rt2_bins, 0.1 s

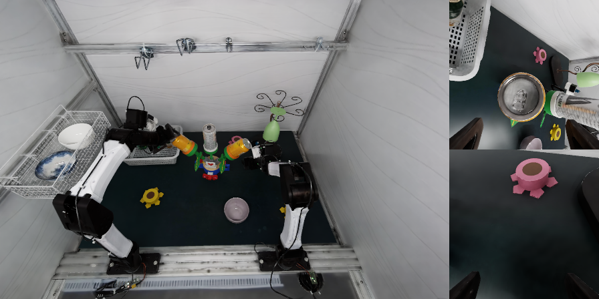R 491 -215 51, 67 37 -65, 35 -92 -16, 87. L 429 170 292, 57 -47 -67, 12 -76 64, 88. Camera -135 -60 882, 65 -1 -76, -2 -100 0

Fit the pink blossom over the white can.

0 140 132 127 127 118 124 0 128 128 129 127 127 128 1
